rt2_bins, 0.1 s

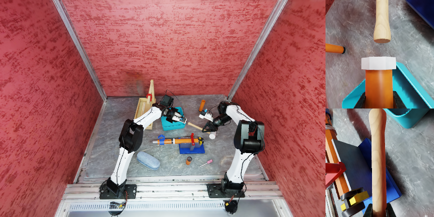R 338 -231 106, -12 65 -75, 75 -43 -50, 15. L 434 -72 110, 13 -69 -71, -72 43 -54, 28. Camera -116 51 888, 64 0 -77, -1 -100 0

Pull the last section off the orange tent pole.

0 128 128 128 128 128 128 255 129 127 130 127 126 128 255
